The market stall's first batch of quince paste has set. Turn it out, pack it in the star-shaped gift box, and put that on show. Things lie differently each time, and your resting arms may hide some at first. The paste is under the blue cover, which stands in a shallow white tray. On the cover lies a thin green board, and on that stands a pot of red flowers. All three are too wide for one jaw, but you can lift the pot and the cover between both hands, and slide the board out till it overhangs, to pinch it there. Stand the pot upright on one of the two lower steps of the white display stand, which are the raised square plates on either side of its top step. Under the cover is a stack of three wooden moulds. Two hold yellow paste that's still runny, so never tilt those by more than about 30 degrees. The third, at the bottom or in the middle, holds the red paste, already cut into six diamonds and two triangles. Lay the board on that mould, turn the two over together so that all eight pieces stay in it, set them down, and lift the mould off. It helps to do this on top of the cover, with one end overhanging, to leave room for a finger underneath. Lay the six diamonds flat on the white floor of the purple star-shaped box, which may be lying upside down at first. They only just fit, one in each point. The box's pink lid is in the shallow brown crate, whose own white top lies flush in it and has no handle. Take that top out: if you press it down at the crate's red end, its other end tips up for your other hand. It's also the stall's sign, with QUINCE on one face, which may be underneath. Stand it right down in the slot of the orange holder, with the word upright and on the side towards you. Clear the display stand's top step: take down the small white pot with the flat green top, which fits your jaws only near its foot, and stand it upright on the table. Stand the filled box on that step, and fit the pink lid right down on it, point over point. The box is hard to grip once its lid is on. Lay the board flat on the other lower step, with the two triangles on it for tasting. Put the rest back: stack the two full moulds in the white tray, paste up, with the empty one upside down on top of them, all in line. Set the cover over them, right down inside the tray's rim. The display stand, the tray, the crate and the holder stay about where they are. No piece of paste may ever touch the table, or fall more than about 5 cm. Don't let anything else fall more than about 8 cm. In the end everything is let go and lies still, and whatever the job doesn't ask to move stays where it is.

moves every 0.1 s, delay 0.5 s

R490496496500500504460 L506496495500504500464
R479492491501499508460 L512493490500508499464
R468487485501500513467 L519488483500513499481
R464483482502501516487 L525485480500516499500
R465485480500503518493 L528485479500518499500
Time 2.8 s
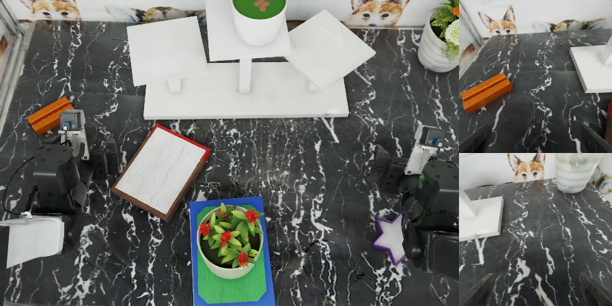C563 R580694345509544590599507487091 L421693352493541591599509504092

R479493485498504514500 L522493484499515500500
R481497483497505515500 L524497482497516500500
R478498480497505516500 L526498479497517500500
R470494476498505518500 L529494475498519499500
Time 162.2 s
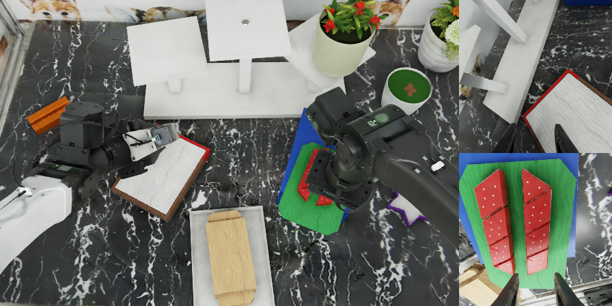C563 R539683316498600506591505458038 L460686348553559561534551421039

R501510499496500498500
R500512499495500497500
R500515498494501497500
R500515498494501496500
R500512498496501497500
R500509499497501498500
R500506499497501498500
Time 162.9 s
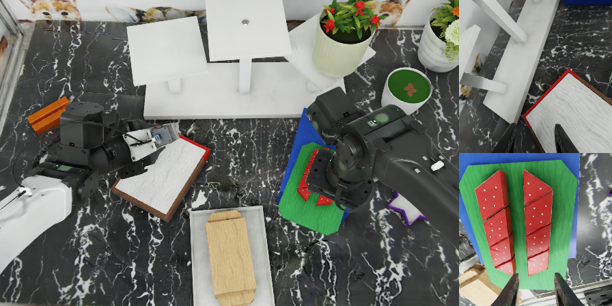C563 R539684316498600506591505458038 L460686348553559561534551421039

R500506499
R500505499
R500505499
R500504499
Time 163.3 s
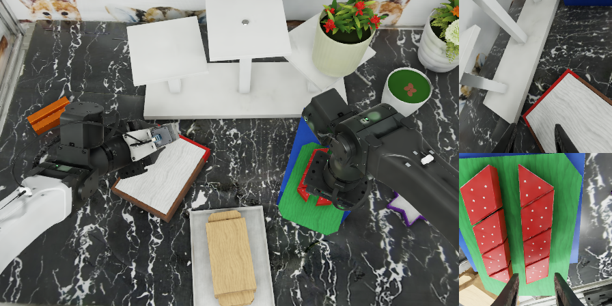C563 R539687316499600502591502458038 L460686348553559561534551421039

hold
hold
hold
hold
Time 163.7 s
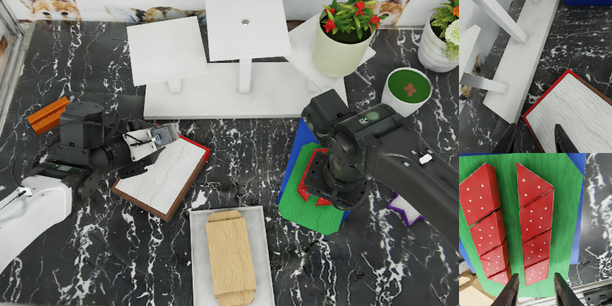C563 R539687316500600501591501458038 L460686348553559561534551421039

hold
R500498501
R500499502
hold
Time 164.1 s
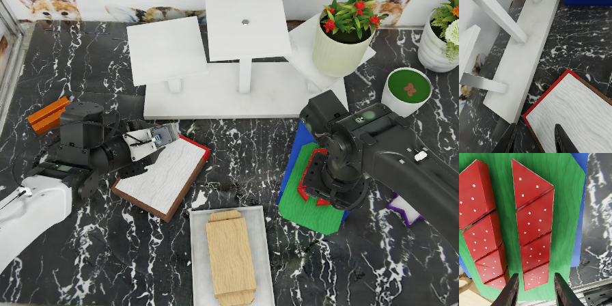C563 R539688316501600500590499457038 L460686348553559561534551421039

hold
hold
hold
hold
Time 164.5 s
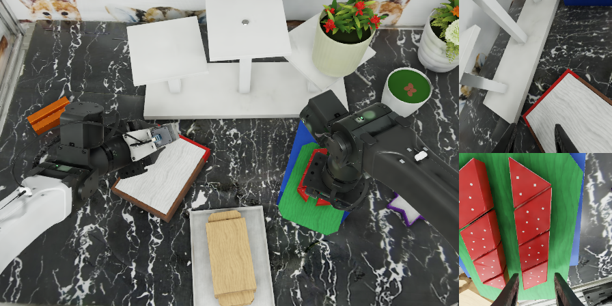C563 R539688316501600499590499457038 L460686348553559561534551421039

R500500500501499500480
R500500500501499500480
R500500500501499500488
R500500501501500500494
R500500501501500500494
R500500501501500500494
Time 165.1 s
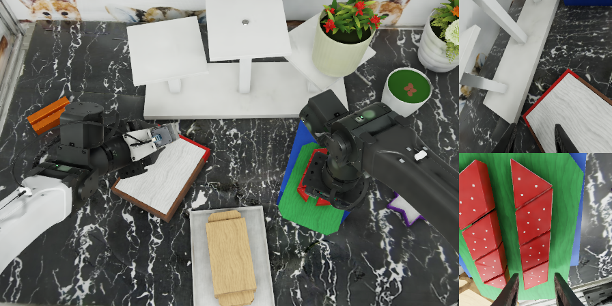C563 R539688316501600499590499457029 L460686348553559561534551421039

R500500501501500500504
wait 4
R499497498
R498495495
R498487495504499502500
R499478495506499504500
R503474496508503506500
R507474498507506505500
R514483500503514503500
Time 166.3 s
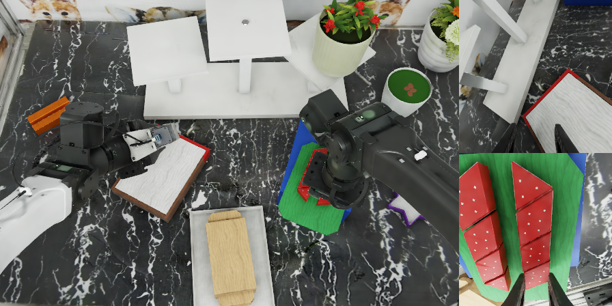C563 R539688316501600500590499457024 L460686348553559561534551421039

R521490503499520502500
R526495504497525501500
R526494504498527501500
R524494504498528502500
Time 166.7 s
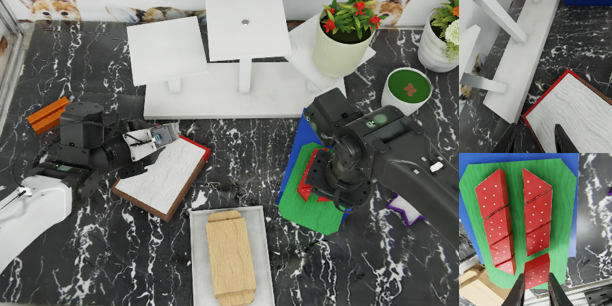C563 R538681316497599509590507457024 L460686348553559561534551421039

R524494505498528502500
R525495506498528502500
R524496506498528502500
R523498507498528502500
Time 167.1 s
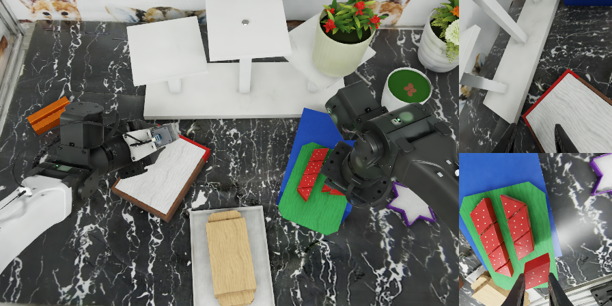C563 R545680318497599510581508441024 L460686348553559561534551421039

R523501507498528502500
R524504508498528503500
R524507509497529503500
R524511509497529503500
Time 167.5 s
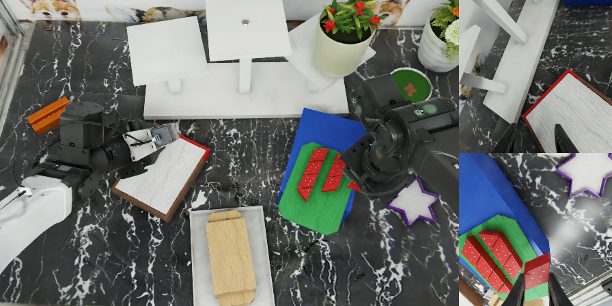C563 R554680320499600509558508419024 L460686348553559561534551421039

R523515509497528503500
R523518509497528503500
R524523508497528503500
R524528507496527503500
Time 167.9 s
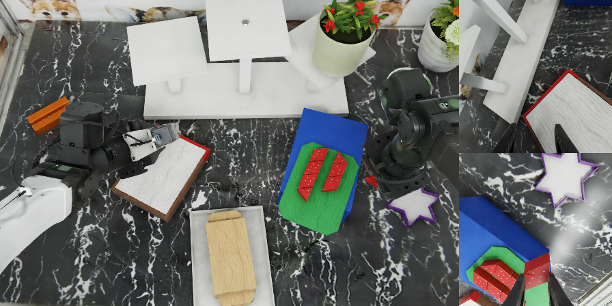C563 R563680323501600509533508406024 L460686348553559561534551421039

R524531506496527503500
R515523505497519503500
R512522504498517502500
R510520504499515502500
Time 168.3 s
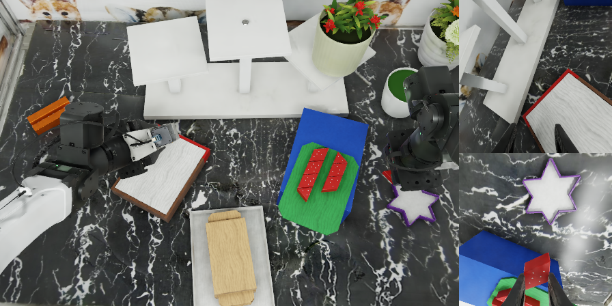C563 R570683325502600508509508401024 L460686348553559561534551421039

R511521502498515502500
R509518501497511502500
R505516500498508502500
R502516499498505502500
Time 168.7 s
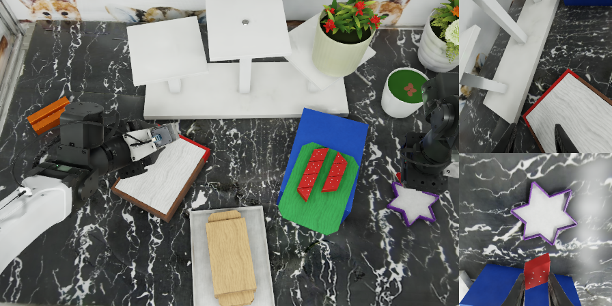C563 R578691327502600505485505401024 L460686348553559561534551421039

R501517497497504502500
R500516498497503502500
R500516498497503502500
R500515497497503502500
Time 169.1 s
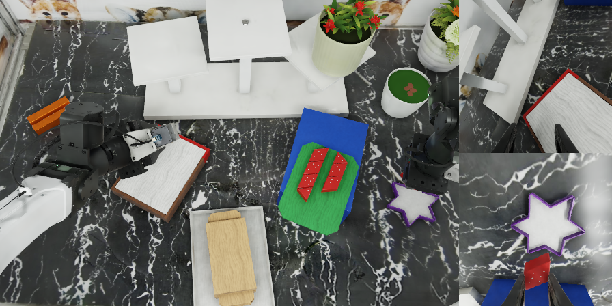C563 R582695329502600505473506404024 L460686348553559561534551421039

R501515496497503502500
R500513496497503502500
R500510496497502502500
R499508496497502502500
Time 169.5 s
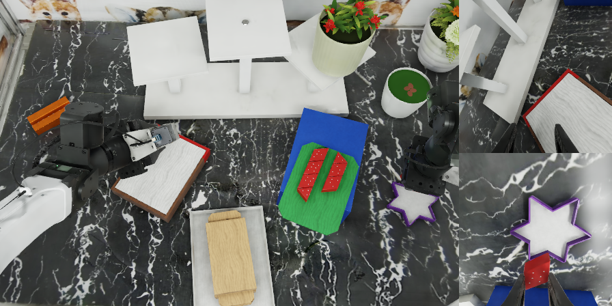C563 R582698329502600506470506405024 L460686348553559561534551421039

R499507495497502502500
R499507495496502502500
R499507494496502502500
R498506495497501502500
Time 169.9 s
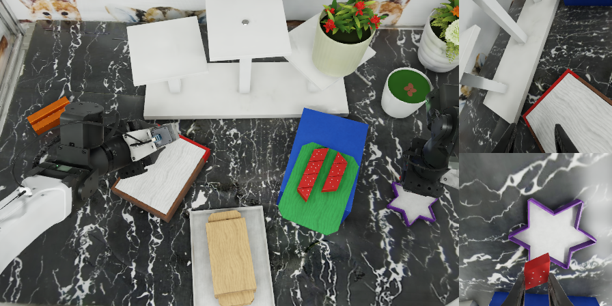C563 R583701329502600506469506405024 L460686348553559561534551421039

R498503495
R498501497
R499500498
R499499498
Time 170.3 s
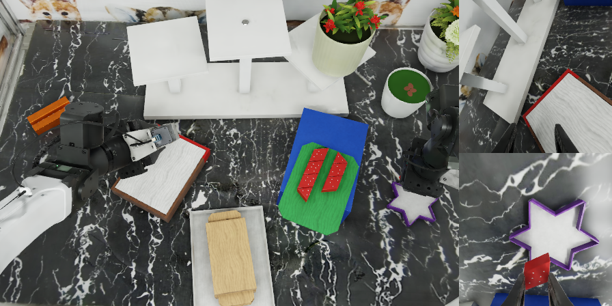C563 R583702330502600506468506405024 L460686348553559561534551421039

hold
hold
hold
hold
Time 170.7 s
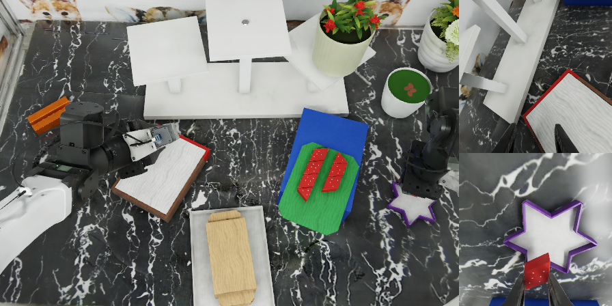C563 R583703329501600504467504406024 L460686348553559561534551421040

hold
hold
R501502501499500500500
R502505500
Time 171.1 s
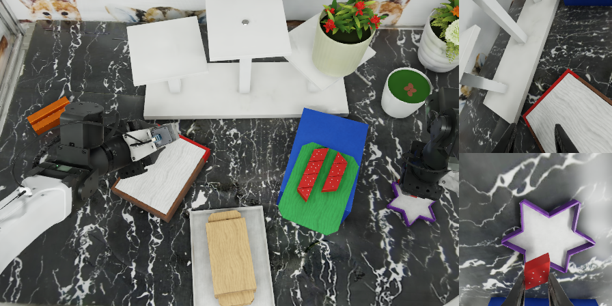C563 R583703328501600503467503406024 L460686348553559561534551421040

R502505500498500500500
R502508500
R502510501497500500500
R501509501
R499508503
R498506505
R496506507
R495507508
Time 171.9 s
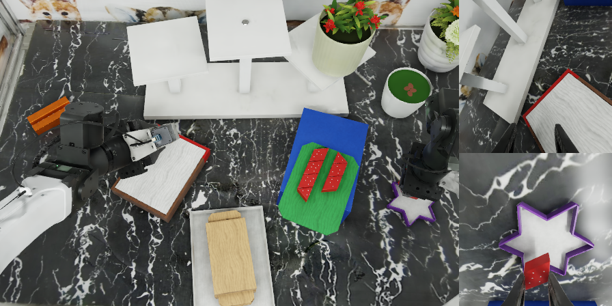C563 R583704328500600501467501406024 L460686348553559561534551421040

R497506508
R497504507
R498502507
R498502506
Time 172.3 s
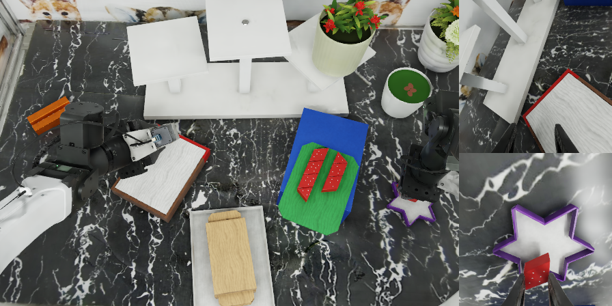C563 R583706327500600499467499406024 L460686348553559561534551421040

R498502506
R498502506
R499502505
R500500504
